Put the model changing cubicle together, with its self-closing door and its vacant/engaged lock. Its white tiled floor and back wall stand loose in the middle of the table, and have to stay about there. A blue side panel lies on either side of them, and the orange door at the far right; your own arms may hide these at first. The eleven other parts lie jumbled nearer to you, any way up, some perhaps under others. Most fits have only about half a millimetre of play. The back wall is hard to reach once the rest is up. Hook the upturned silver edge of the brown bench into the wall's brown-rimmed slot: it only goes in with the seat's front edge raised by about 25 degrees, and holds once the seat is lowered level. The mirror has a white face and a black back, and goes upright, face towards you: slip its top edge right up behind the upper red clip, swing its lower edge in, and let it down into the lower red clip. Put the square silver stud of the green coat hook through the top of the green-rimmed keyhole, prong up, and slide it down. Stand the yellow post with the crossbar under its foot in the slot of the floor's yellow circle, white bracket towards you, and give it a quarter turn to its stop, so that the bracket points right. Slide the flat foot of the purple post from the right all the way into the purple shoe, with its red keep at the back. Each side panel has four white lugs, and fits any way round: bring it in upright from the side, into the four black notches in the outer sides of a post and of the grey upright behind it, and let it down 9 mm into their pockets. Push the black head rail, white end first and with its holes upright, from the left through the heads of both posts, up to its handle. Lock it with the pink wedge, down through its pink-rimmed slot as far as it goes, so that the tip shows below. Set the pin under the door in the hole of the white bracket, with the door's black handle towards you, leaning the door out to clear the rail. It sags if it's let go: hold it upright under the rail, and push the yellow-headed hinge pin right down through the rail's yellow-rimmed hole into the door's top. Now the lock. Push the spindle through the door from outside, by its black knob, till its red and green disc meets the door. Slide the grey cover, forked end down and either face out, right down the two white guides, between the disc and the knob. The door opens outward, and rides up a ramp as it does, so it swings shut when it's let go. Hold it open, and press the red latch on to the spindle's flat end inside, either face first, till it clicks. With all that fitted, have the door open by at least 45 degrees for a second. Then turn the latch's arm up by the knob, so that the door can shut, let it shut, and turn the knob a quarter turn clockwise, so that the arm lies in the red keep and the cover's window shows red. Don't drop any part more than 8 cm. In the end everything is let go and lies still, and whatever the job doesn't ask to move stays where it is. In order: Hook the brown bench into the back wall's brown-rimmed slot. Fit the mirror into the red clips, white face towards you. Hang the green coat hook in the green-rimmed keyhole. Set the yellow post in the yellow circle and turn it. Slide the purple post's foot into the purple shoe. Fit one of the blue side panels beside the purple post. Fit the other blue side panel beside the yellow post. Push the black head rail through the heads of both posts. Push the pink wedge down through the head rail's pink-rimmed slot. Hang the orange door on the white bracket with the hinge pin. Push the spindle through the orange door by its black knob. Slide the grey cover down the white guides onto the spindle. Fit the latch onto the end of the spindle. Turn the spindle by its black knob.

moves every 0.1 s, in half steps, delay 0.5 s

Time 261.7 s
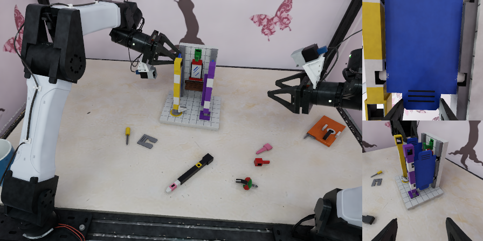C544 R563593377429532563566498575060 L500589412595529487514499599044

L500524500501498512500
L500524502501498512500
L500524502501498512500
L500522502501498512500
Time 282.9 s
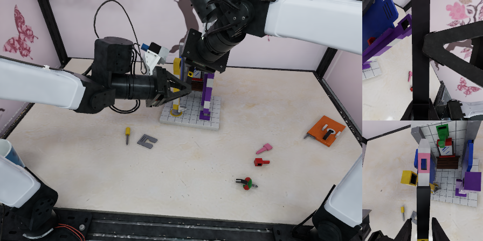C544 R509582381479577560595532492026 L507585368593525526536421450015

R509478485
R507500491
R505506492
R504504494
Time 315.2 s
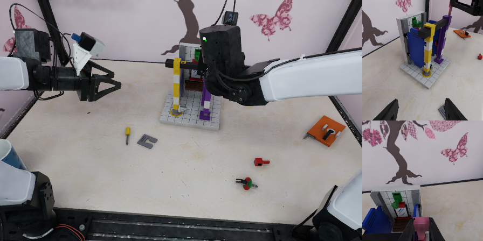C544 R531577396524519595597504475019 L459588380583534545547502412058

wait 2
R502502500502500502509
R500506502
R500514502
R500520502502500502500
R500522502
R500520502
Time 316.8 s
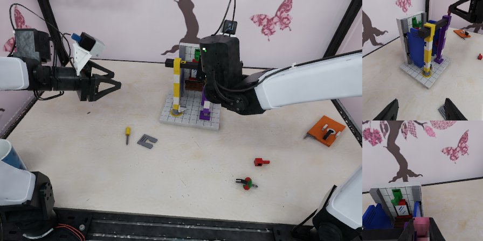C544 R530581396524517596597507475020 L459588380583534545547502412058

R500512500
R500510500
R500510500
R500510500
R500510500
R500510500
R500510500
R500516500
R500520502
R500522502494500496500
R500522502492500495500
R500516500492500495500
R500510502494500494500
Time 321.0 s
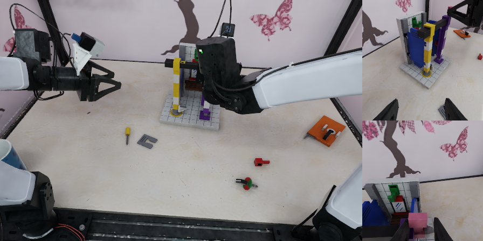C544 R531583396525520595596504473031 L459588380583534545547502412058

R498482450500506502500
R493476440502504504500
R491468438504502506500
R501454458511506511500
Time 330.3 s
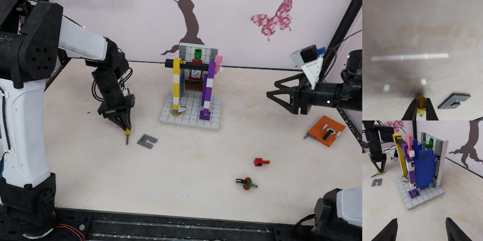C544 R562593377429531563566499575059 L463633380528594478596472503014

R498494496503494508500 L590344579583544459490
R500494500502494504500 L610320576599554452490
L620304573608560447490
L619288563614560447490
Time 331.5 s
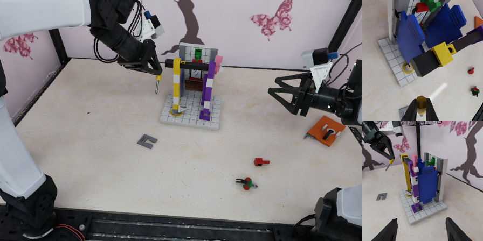C544 R561590377423512563563502577059 L490583390562574527568466435014

L527458516543516487490
L517478509529510490490
L513480507523508492490
L510468505523508492490
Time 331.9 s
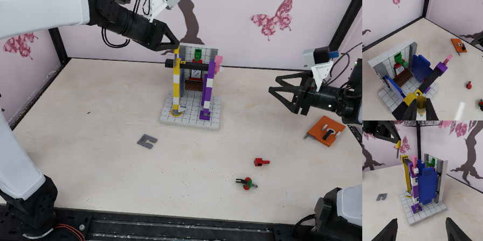C544 R562589377423512562563502578059 L500567395578551537549487414014

L511458507523506492490
L511454507523506490490
L509454507523506490490
L509456507523506492490
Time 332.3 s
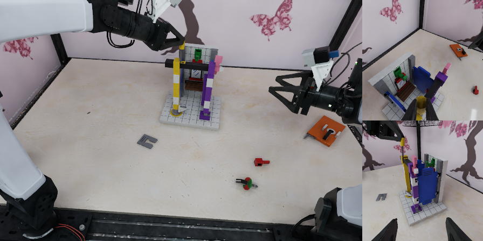C544 R562589377423512563563501578059 L503567396581544538544495411014

L509456507523506492490
L508460505521504492490
L506464506517504493490
L504472502512502495490
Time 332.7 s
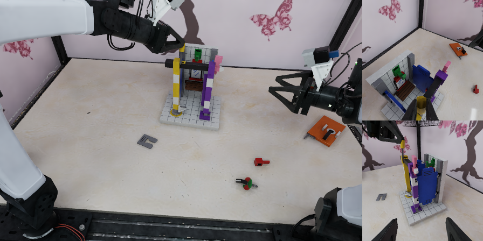C544 R562589377423512562563501578059 L503568396582544537544495410014

L502480500508502497490
L500486498
L498490498
L498490498
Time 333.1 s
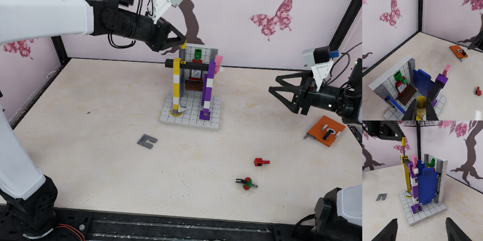C544 R562589377423512562563501578059 L504565397583540538542499409014

L498492498
L498492498
L498492498
L498492498
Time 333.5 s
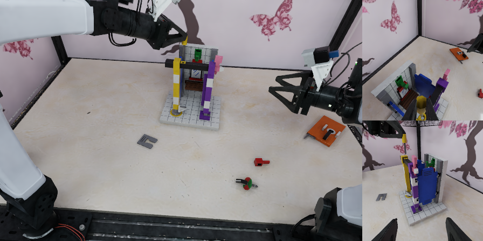C544 R562589377423512562563501578059 L504564397584538539541502409014

L500494498
hold
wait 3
R511514513484510503500
R524526526468520506500
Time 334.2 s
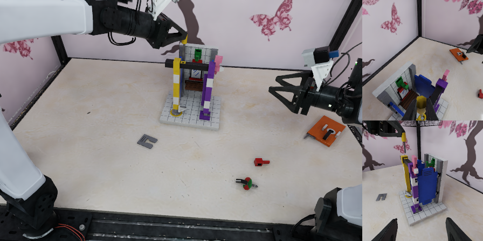C544 R562589377423512562563501578059 L504563397584537539541503409014

R548544550442536508500
R572558571423550512500
R596576579405564513493
R608594574391572512493
R614606551385576511491
R617608531384578509495
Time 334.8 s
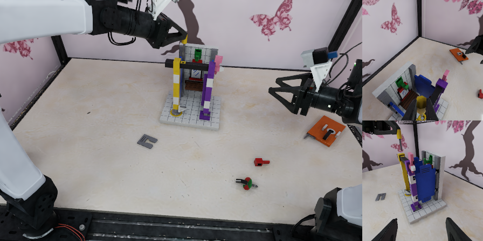C544 R563591379425516565566508574059 L504563397584537539541503409014

R616608497382576503493
R614606475382576501495
R612596447381574495494
R608590421381572491500
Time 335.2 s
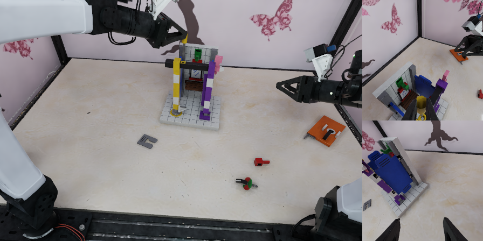C544 R576600390444542572583536543052 L504562397584537539541503409014

R603572400380568485495
R599556384382564481500
R588538387394554482500
R576526392406546483500
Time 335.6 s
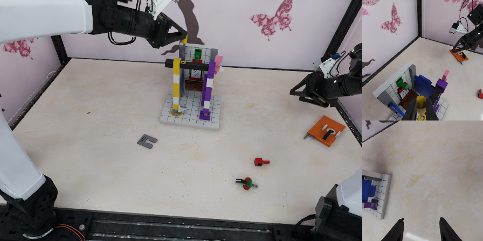C544 R594614393468577555588546488044 L504562397584537539541503409014

R554518418431532487500
R538512443451522492500
R517508461470512496500
R508504473480508500500
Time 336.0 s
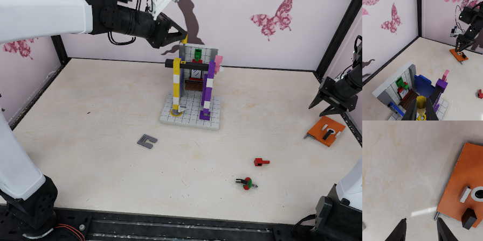C544 R611622384487598516579520442039 L504563397584537539541503409014

R502504476486504501500
R502506480488504501500
R503506484490504503500
R501506484490504503500
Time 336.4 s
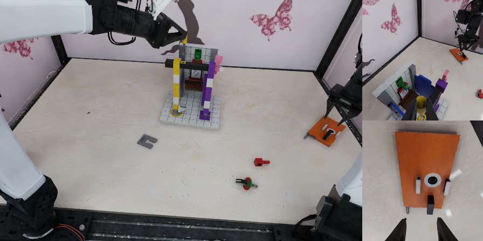C544 R620624376494599489569496428039 L504563397584537539541503409014

R501506488490502503500
R499504492494502500500
R500502496
hold
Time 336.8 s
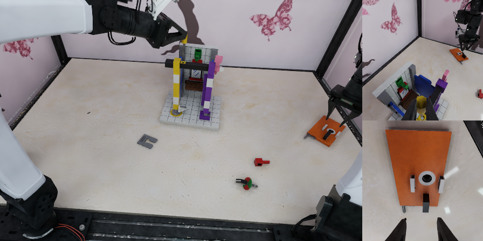C544 R620624374495599486569493427039 L504563397584537539541503409014

hold
hold
R498512502
R500522504502500498500
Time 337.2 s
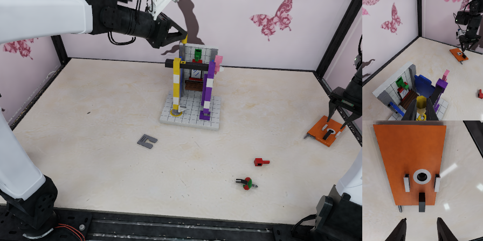C544 R620624372493598482568491427039 L504563397584537539541503409014

R498540500
R496556496500502496500
R492556497500500498500
R494550500
R496538502502500498500
R494530500500500500500
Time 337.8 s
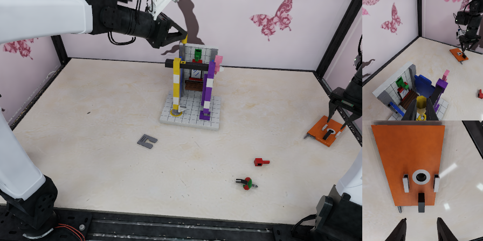C544 R620625372494598482567491426039 L504563397584537539541503409014

R496520502
R496516500
R494516500
R494514500
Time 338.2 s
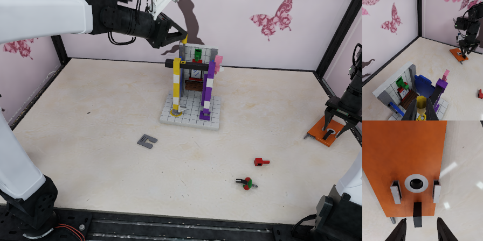C544 R620632370494598480566489426039 L504563397584537539541503409014

R494514500
R494514500
R494512500
R496508500
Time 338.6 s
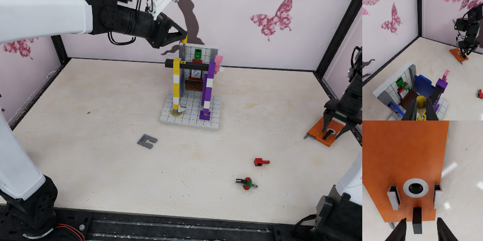C544 R620633370494598481566489425039 L504563397584537539541503409014

R496504502
hold
hold
hold
hold
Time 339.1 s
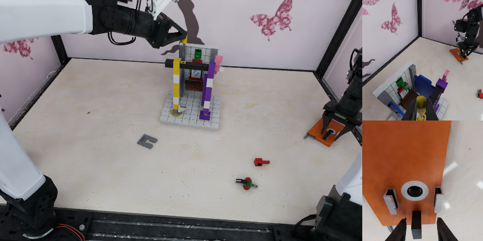C544 R619635370494598480566489426039 L504563397584537539541503409014

hold
R500498498500500500461
R500498498500500500461
R500498500500500500483
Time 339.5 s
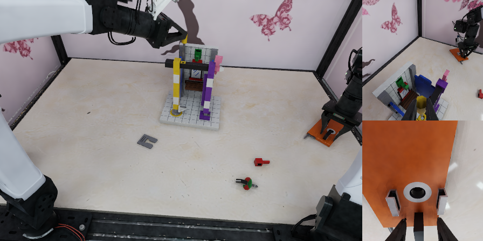C544 R619635370494598480566489426039 L504563397584537539541503409014

R500500498500500500491
R500500498500500500491
R500500498500500500491
hold
hold
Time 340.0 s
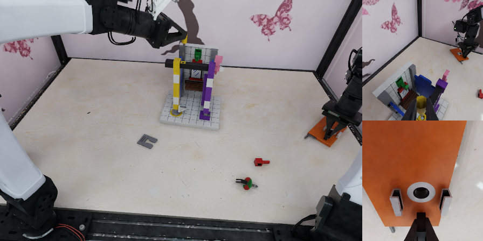C544 R619635370494598481566489426010 L504563397584537539541503409014

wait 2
R498492494498500500491
R495486490496500502491
R497466488
R497448488494498502491
R502426494500492494491
R508408505509486485491
R495410518525468462491
R480408530538452443491
R447418546552438426491
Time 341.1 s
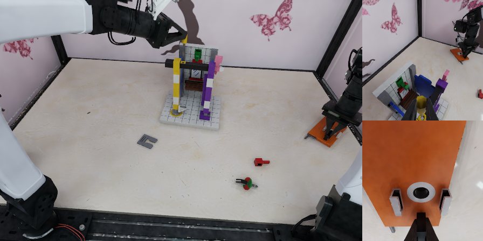C544 R619635369493598479566489426010 L504563397584537539541503409014

R429432568562432415491
R414436579574436414491
R405430590584442415491
R390408581600452424491
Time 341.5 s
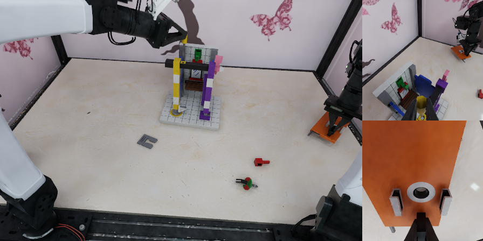C544 R617628369502598480571485431010 L504563397584537539541503409014

R377386576615458435491
R368366552627468456491
R362352533632476474491
R363344513630484498491
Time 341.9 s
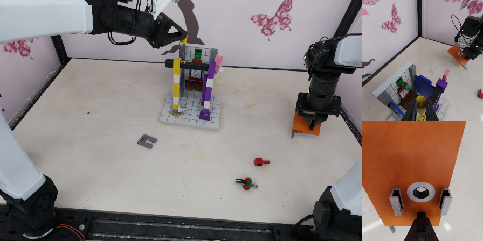C544 R601624371537592509586470459010 L504563397584537539541503409014

R363342497626490518491
R367348494613496537491
R369354492602500550491
R366382508582504554491
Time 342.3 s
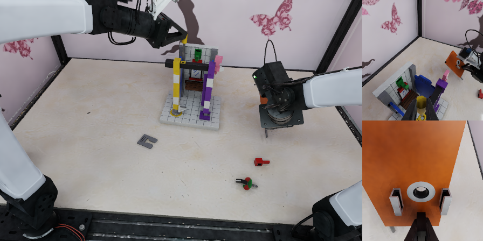C544 R578620374548565558587457476010 L504563397584537539541503409014

R363412519566504555491
R365446543550506548491
R362460561544506547491
R393468566533506542491
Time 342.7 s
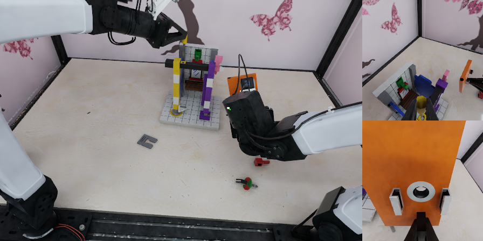C544 R552608373532530590592468478010 L504563397584537539541503409014

R422476560527504534491
R464468551520504529491
R484466549518504525491
R500466548516504523491
